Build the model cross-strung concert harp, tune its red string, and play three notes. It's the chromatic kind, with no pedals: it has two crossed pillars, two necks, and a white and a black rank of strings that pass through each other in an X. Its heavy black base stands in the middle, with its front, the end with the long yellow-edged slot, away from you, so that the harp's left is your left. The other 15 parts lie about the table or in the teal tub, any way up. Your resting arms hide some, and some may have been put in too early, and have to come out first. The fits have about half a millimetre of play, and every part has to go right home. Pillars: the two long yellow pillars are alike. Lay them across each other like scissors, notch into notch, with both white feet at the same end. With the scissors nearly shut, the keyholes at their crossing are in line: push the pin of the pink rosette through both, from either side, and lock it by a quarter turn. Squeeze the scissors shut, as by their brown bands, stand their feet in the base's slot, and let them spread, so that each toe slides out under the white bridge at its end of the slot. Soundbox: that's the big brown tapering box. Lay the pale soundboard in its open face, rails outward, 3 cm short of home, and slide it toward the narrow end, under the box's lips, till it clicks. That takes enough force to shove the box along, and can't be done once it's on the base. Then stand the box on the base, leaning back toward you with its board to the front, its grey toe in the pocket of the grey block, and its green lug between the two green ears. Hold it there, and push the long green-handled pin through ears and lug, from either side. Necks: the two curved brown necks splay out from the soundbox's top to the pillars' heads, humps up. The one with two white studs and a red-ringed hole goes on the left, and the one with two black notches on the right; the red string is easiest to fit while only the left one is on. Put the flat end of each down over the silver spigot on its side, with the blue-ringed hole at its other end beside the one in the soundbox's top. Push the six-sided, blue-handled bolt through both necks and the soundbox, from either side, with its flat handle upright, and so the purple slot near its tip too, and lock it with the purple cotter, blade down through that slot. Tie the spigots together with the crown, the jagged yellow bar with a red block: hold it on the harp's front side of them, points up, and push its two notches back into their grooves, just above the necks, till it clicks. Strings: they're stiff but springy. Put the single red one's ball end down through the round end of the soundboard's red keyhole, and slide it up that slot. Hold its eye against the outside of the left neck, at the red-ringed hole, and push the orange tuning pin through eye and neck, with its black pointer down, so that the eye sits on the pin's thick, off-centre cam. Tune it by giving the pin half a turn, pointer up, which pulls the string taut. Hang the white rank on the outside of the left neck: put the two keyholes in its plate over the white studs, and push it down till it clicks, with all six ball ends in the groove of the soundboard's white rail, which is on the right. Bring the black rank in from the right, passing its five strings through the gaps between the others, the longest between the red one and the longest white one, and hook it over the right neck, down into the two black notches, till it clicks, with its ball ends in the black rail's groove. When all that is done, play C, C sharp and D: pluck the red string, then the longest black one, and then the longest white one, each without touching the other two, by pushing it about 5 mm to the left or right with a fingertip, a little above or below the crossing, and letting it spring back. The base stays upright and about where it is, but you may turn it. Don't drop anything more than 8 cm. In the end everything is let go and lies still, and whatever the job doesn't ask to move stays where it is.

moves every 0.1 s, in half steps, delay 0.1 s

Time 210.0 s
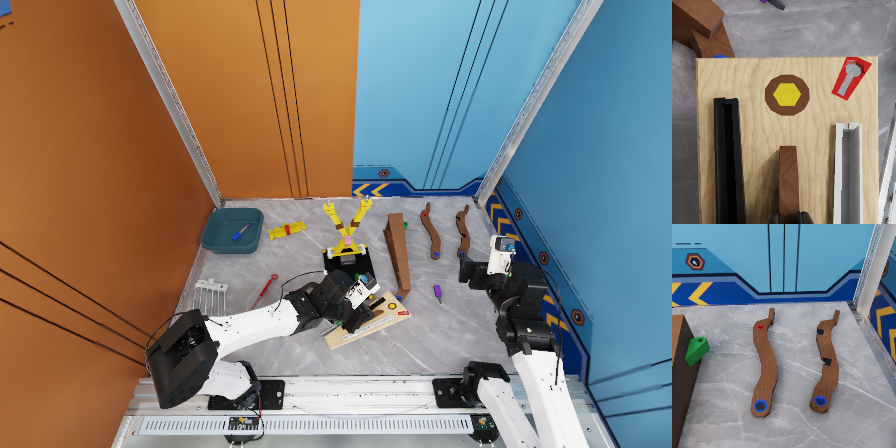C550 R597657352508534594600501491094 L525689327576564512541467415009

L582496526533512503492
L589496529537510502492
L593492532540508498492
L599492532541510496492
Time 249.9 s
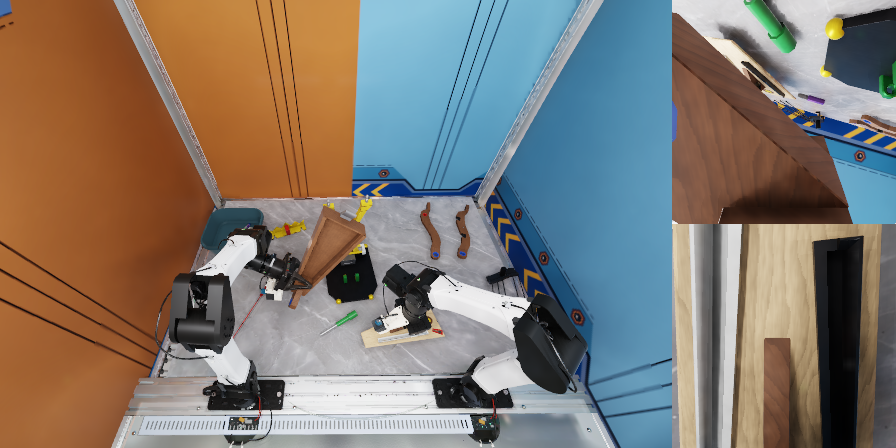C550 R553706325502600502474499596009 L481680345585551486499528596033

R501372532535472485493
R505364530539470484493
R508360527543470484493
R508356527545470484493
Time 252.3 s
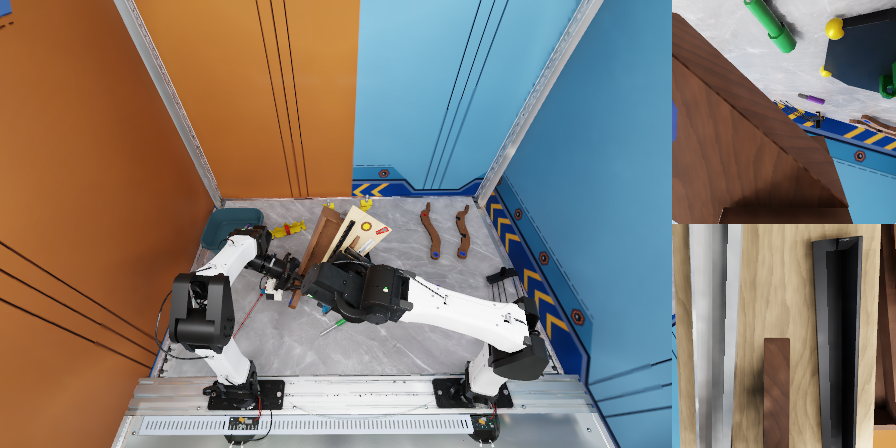C550 R507633343496539592418446520008 L481680345585551486499528596033

R486476507522506496493
R491480505518506498493
R493480505516506498493
R492480503516504498493
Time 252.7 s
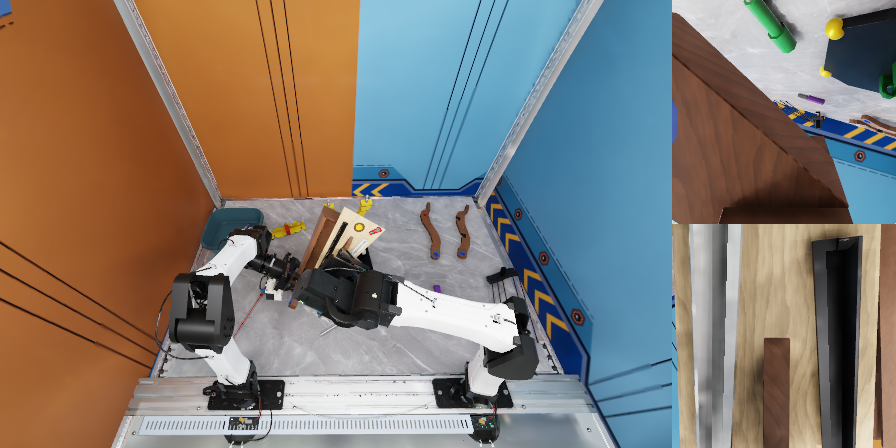C550 R504634343497535594416449517008 L481680345585551486499528596033

R490482502516504498493
R490484502516504498493
R492482503515504499493
R499480503513506500493
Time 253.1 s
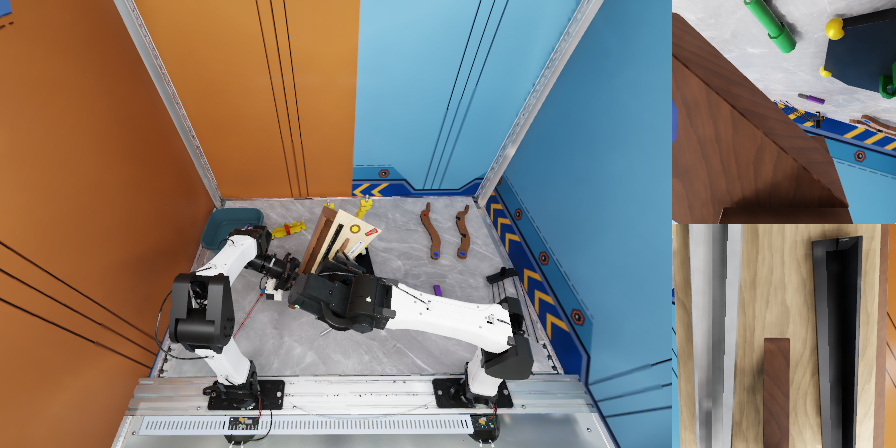C550 R502635343497533594414451515008 L481680345585551486499528596033

R503478503511506502493
R506474504512506504493
R506472504512506504493
R508470504512506504493
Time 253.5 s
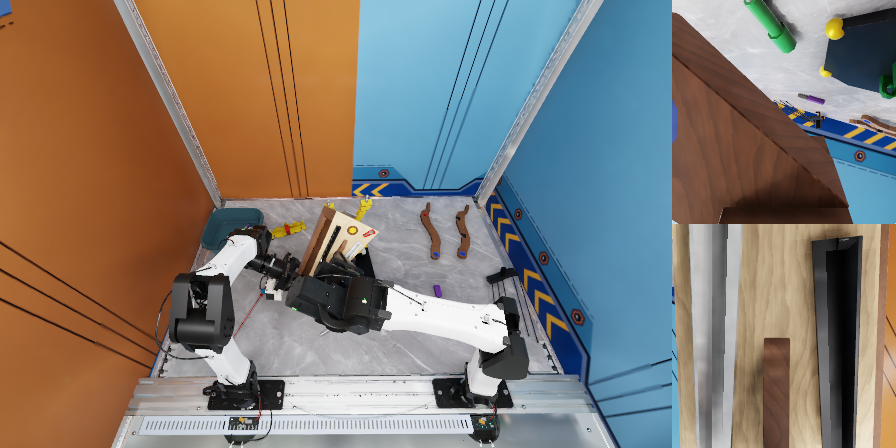C550 R501636343498532595414452515008 L481680345585551486499528596033

R506474504510504505493
R503478503508502504493
R503484501506502504493
R504488501
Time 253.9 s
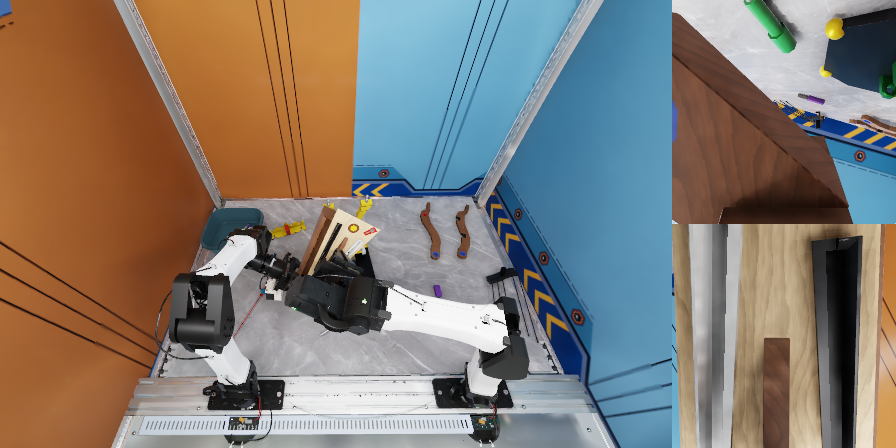C550 R501634343499528596414450514008 L481680345585551486499528596033

R504492499
R504496499
R504496499
R504496499
R504498499
R504498499
R504498499
hold
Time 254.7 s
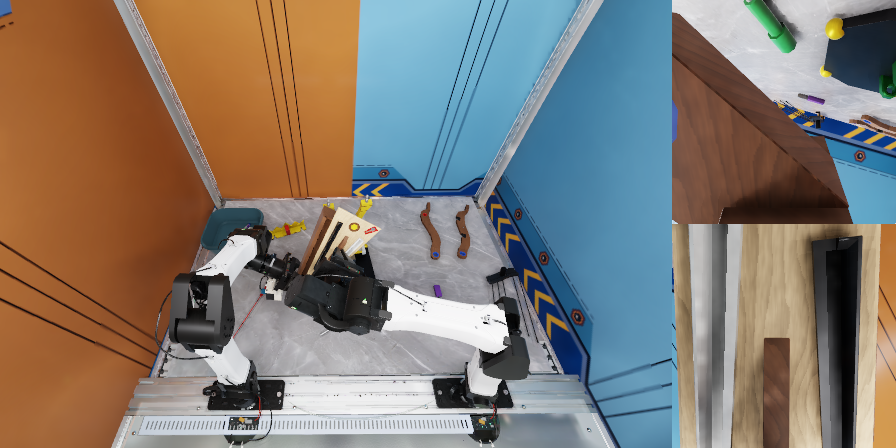C550 R502633343500527596415449514008 L481680345585551486499528596033

hold
R497504499
R497504499
R497504499
R494504506
R492504514497498499493
R490506521
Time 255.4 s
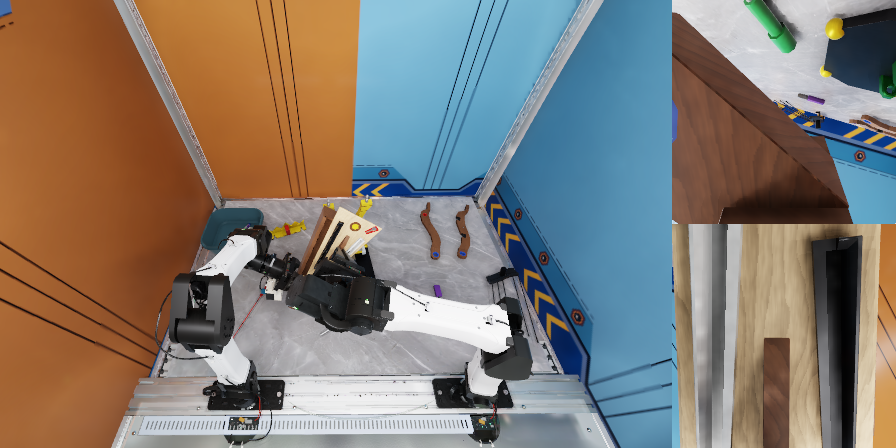C550 R502632343499527596415449514008 L481680345585551486499528596033

R489508523
R491512529
R491514529
R489510523
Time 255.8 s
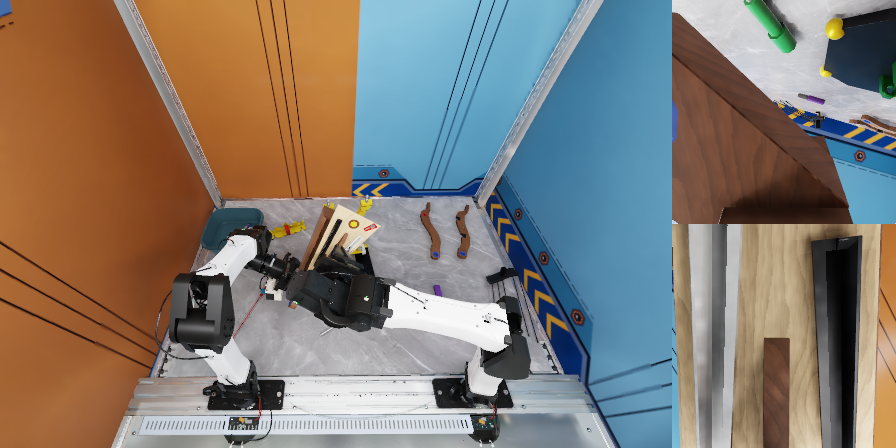C550 R501633346500526596415450513008 L481680345585551486499528596033

R490508521
R493510522
R496512523498498501493
R498508518
